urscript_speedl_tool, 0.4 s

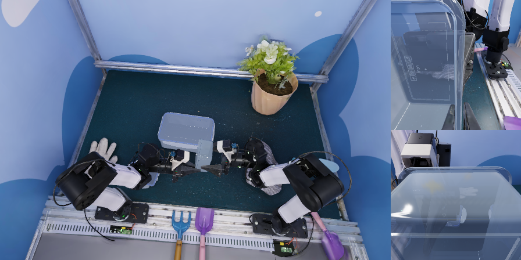R 53 818 381, -99 5 9, 10 4 99, 76. L 23 835 343, 99 10 -4, -3 -2 -100, 6. Camera 987, 2 85 52, 100 -2 0

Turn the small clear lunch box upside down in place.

speedl(in_tool([0.000, 0.002, 0.001, 0.01, 0.00, 0.00]), a=5) # right
rq_move(154) # right
speedl(in_tool([0.000, 0.000, 0.000, 0.00, 0.00, 0.00]), a=5) # left
rq_move(255) # left
